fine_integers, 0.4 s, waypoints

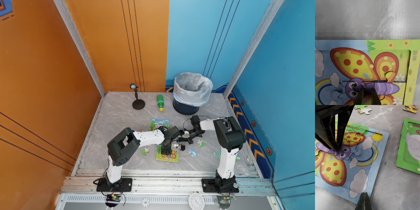R 271 -92 19, -20 80 -57, 97 24 0, 0. L 196 -19 20, -2 -20 -98, -99 11 0, 10. Camera -122 48 897, 64 1 -77, 1 -100 -1
27069,-9197,1878,-14063,-17963,-7337,0,19613,-1873,1984,19860,-22227,2041,956

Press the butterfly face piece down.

26760,-9918,609,-14533,-18278,-6645,0,19151,-1456,636,19976,-22291,1311,0
